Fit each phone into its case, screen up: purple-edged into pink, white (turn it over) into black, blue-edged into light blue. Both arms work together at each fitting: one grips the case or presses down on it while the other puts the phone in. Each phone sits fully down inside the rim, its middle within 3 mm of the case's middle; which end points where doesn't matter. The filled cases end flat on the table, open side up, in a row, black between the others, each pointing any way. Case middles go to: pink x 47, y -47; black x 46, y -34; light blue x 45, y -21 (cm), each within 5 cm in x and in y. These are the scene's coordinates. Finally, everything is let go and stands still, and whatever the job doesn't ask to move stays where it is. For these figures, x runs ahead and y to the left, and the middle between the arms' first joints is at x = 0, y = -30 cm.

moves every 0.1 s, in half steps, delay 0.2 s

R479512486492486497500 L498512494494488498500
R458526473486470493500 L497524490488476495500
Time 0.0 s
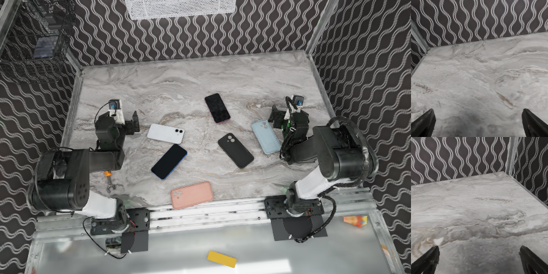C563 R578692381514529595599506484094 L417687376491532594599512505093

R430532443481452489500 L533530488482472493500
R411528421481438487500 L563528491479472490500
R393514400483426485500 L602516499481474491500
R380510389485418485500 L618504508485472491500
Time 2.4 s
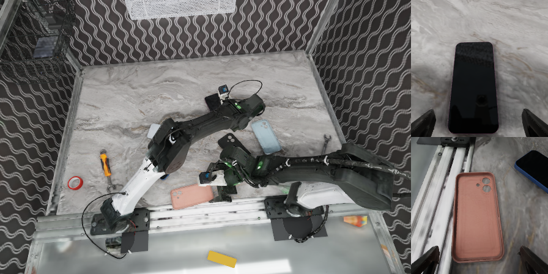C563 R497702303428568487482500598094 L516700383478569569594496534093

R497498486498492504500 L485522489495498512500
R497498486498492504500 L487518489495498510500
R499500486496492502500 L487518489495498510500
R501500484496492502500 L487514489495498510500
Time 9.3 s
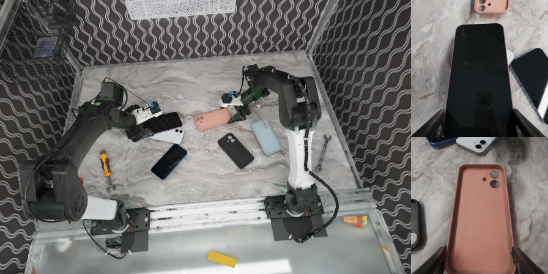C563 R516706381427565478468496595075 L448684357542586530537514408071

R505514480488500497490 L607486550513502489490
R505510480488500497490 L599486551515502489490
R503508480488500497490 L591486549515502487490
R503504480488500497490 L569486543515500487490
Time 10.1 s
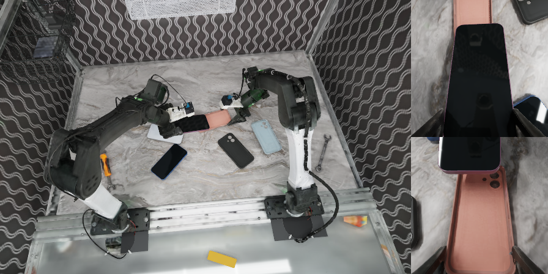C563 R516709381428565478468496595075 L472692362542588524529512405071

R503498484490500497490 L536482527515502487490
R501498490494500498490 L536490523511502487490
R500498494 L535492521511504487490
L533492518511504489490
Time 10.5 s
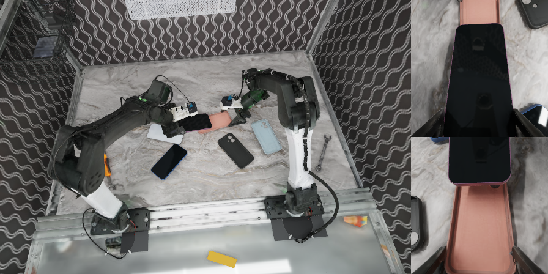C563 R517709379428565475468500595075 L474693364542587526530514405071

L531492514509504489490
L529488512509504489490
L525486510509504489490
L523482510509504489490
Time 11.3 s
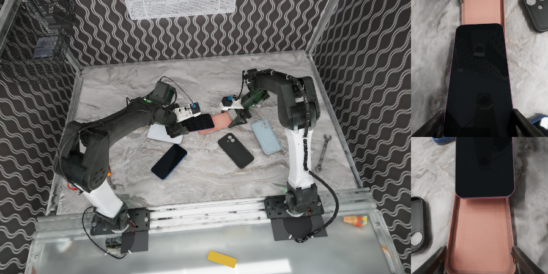C563 R517709378429565474468502595075 L477696365542587526530514406071

L514486501503504490490
L510490499503502492490
L506492498
L502492498
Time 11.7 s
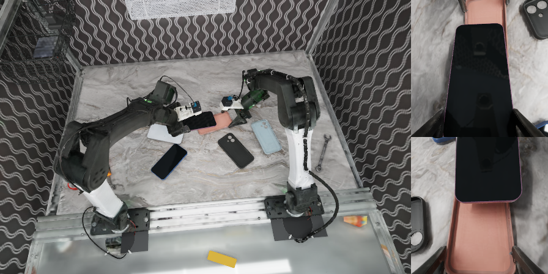C563 R517710378429565474468502595075 L479695366545585528529516406071

L502490500
L502490500
L500492500
L500492500
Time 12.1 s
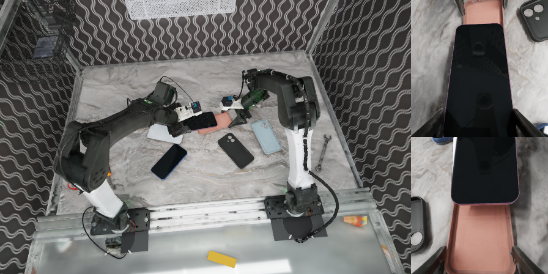C563 R517710378429565474468502595075 L479695366546584528529515406071

L500492500
hold
hold
hold
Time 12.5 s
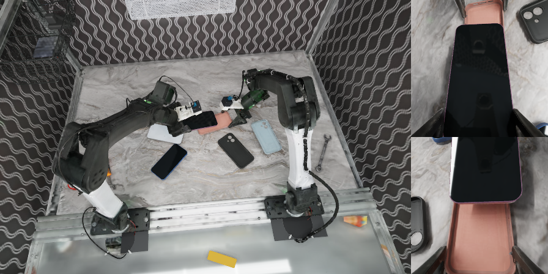C563 R517710378429565475468501595075 L479694366547584529529516406071

hold
L508502507498500504508
L517502515496502506500
L525502518496502506500
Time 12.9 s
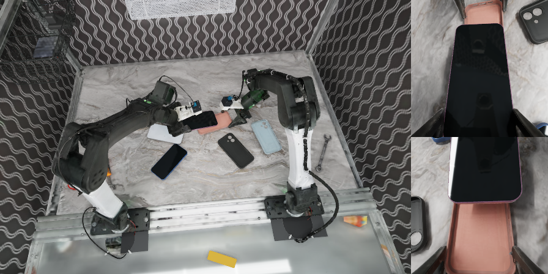C563 R517710378429565475468501595075 L480694366547583529529516406071

L524506522495500508500
L519518513493498512500
L515524511493496514500
L515524513493496514500
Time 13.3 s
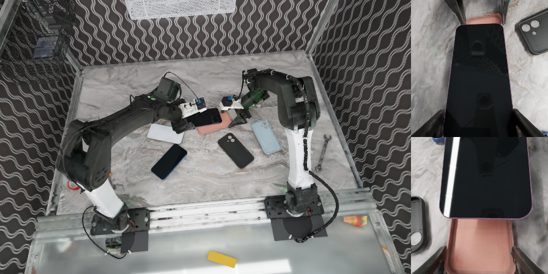C563 R517710379429565475468501595075 L484691368548583528527517405071

L515522515495496514500
L515520517497496514500
L515520517497496512500
L515524519497496512500
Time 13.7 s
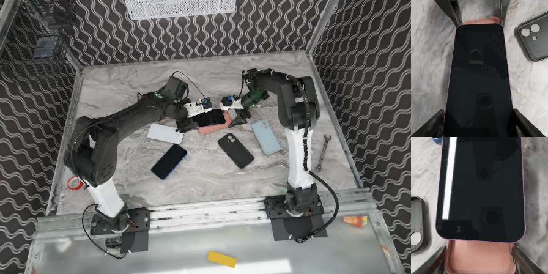C563 R517710379429565475468501595075 L488693369546585527526516405071

L515526521497496510500
L511532519497498510500
L507536517497498508500
L503536518497498508500
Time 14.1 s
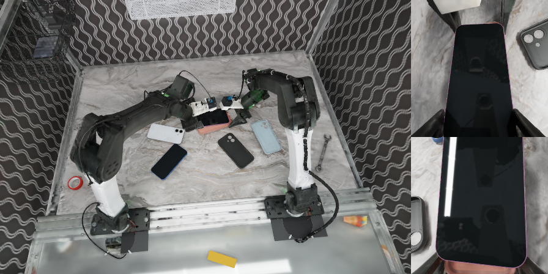C563 R517709379429565475468501595075 L492694370544586527525517405071

L503534520500498506500
L503532518500498506500
L503532512
L503526508498500506500
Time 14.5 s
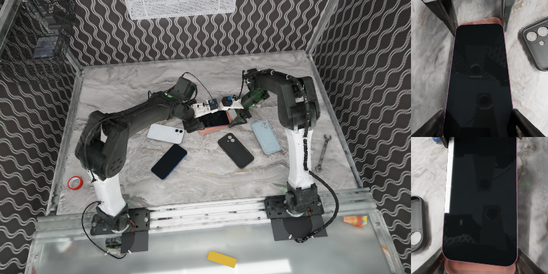C563 R517710379429566475468501595075 L493697370543587525525515404071

L502526502
L500528496494500504500
L501528490490500503500
L501530492486498503500
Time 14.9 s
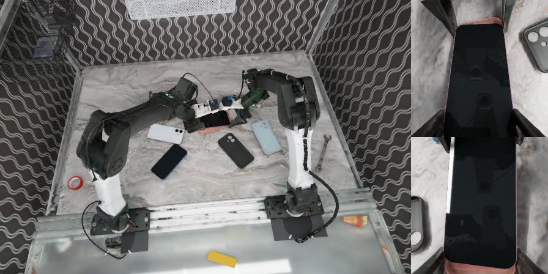C563 R517710379429566475468501595075 L493698371543587525525515404071

L501532492482496501500
L500532494480494501500
L498530496478494500500
L496528500480496501500
L496526502480496501500
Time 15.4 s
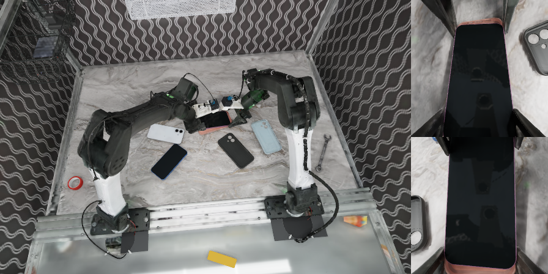C563 R517710379429566475468501595075 L494699370544587524528512405071

L496524500484498501500
L494522500486498503500
L494520498488498503500
L494520500490500503500
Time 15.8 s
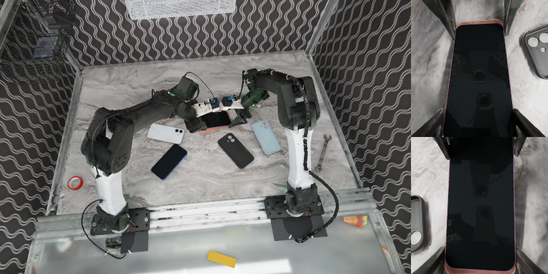C563 R517710379429566475468501595075 L494700371544587521529508405071

L494520500490500503500
L494520500490500503500
L492520497492500503500
L492516495494500504500
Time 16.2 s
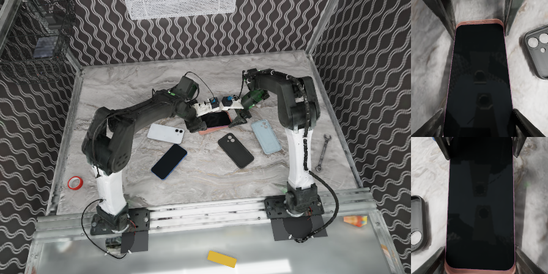C563 R517710379429566475468501595075 L495700371545587519529506405071

L492516495496500504500
L492514495496500506500
L492514493498500506500
L492514493
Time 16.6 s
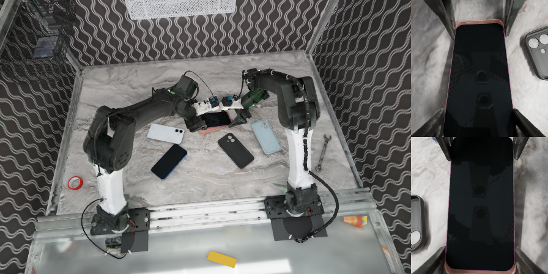C563 R517710379429566475468501595075 L495700371545587518530504405071

L492512493
L492512495
L492512495
L492510495
L492510497
L492508497
L492506497
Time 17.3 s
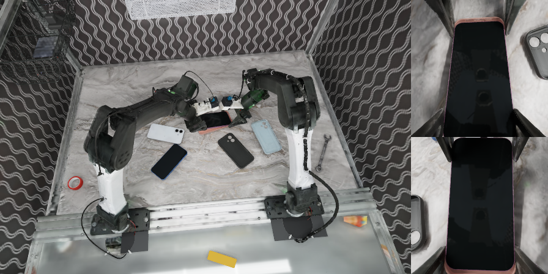C563 R517710379429566475468501595075 L494701371545588517530503405071

L494506498
L496504498
hold
hold
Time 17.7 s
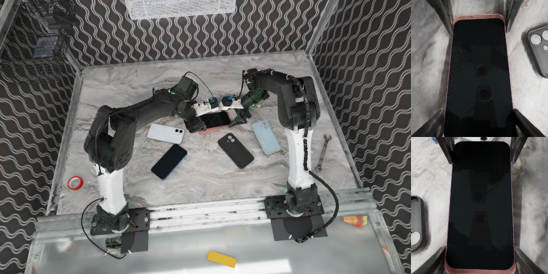C563 R517710379429566475468501595075 L494702371544588517530503405071

hold
L502500500
L506502502
L508504503
L508504505
L510502505
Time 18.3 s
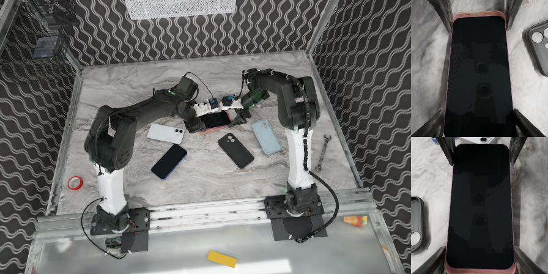C563 R517709379428565475468501595075 L493703371543589517530504405071

L512498505
L514494505
L514490505502500494500
L514488507502500494500
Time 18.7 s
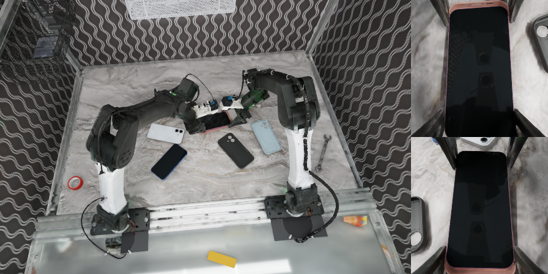C563 R517709379429565475468501595075 L493705371541590516530503405071

L514488507502500494500
L514488507502500494500
L514488507502500494500
L514488507502500494500
L514488507502500494500
L514488507502500494500
L514488507502500494500
L512488507504500494500
L510486507504502494500
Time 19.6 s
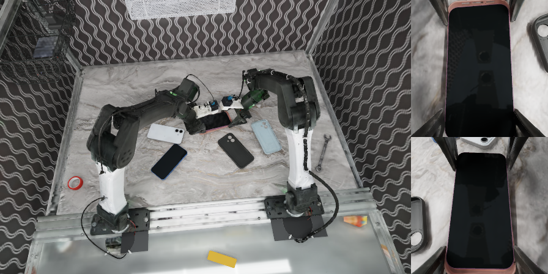C563 R517709378429565475468501595075 L493705370541590516530503405071

L508486507504502494500
L508488507504502494500
L508488507504502494500
L506488506504502496500
L504490504
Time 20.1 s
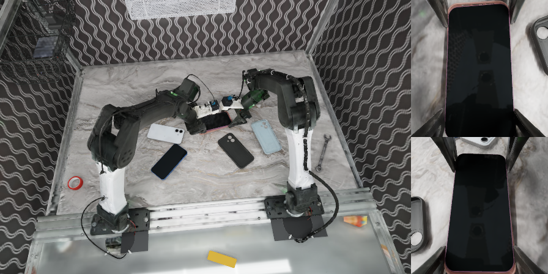C563 R517709378429565475468502595075 L494705370541590516530503405071

L502490504
L502492504
L500492502
L500494502
L500494502
L500494500
L500494502
L498496500
L500496500
L498496500
L498496500
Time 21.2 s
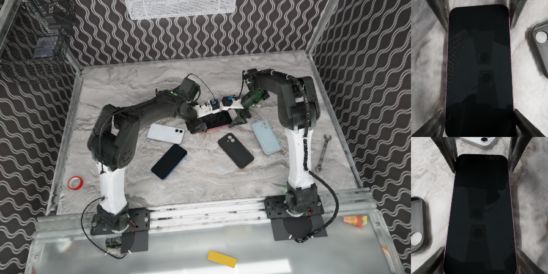C563 R517709379429565475468501595075 L494705371543589516530503405071

L500496500
hold
hold
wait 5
L492498501504498506500
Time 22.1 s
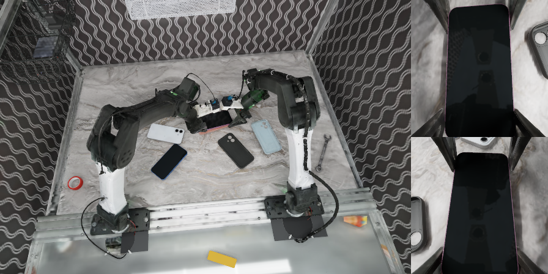C563 R517709379429565475468501595075 L495704371543589517530504405071

L488494503509498513500
L486492503511498517500
L484492499513500519500
L484500499509500519500
L484506497507500519500
L486512497503500516500
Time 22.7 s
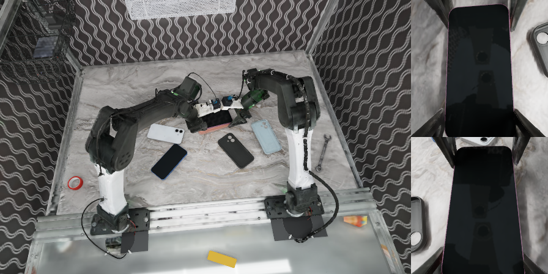C563 R517709379429565475468501595075 L494702372539589522529510405071

L488514497501500516500
L492512497501500512500
L494512498499500512500
L495516492497500510500
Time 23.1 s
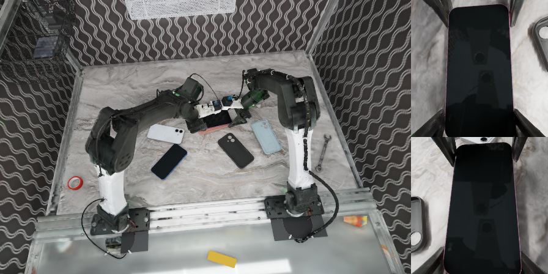C563 R517709379429565475468501595075 L494702371535591523528514405071

L495516490495502508500
L493520487493500508500
L493520487492500505500
L493522487488500505500
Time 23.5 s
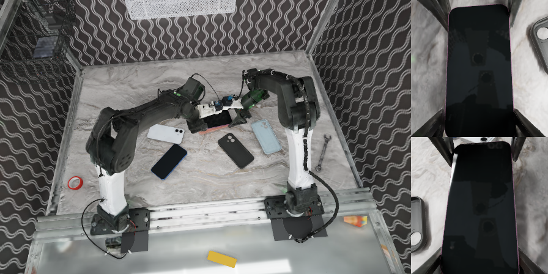C563 R517709379429565475468501595075 L494701371534591524527515405071

L493522487486498505500
L493524489482498503500
L493528491480496503500
L494532494480496503500
L492540493480494503500
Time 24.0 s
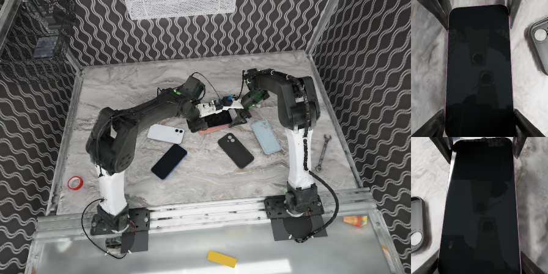C563 R517709379429565475468501595075 L495700371535591523526514405071

L488544493482494503500
L487544491484494505500
L487544491484494505500
L489544491486494505500
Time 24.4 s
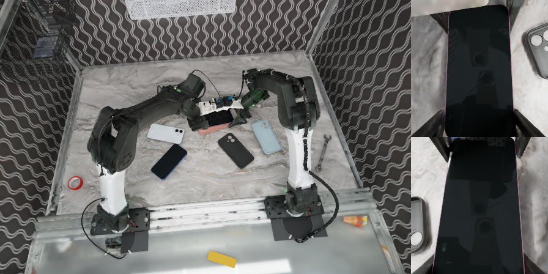C563 R517709378429565475468501595075 L496699371536591520527511404071

L488544493485496507500
L488538493488496505500
L490522493492498503500
L492510493
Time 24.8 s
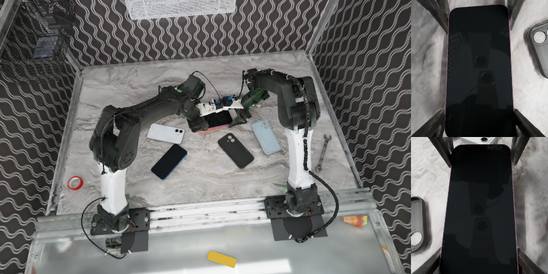C563 R517709379429566475468501595075 L495702371535592517528507404071

L492510493
L492508493
L492508493
L492508493
L492508493
L492508493
L494508494
L494508496
L494508496
L494508496
L494508496
L494506496
L494506496
L494504496
L496504496
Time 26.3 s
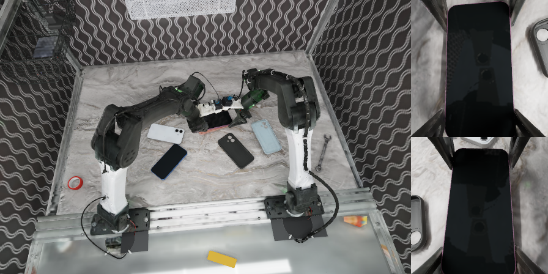C563 R517710379429566475468501595075 L495703371535592516529505404071

L498504498
L498504498
hold
hold
hold
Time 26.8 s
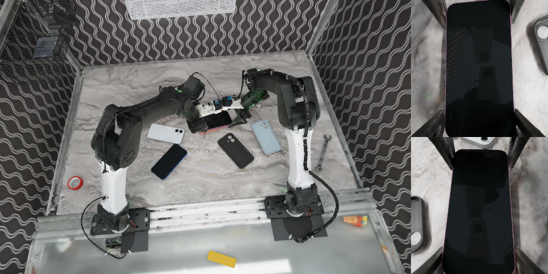C563 R517710379429566475467501595075 L494704371534593515529505404071

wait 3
L502498500498500500500
L502500498496498498500
L502500500494498498500
L500498502492496497500
L502496504492494497500
L502494506494494496500
L503490508498494496500
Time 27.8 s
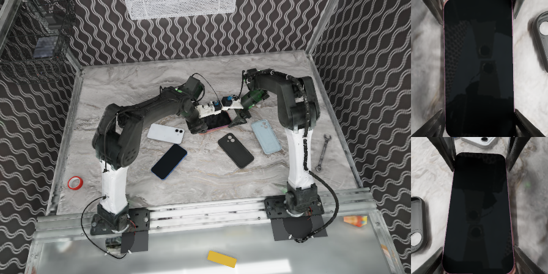C563 R517709378429566475467501595075 L493705370533593513530503405071

L505488510500494494500
L509488513502496494500
L511488515504496494500
L511488513504498494500
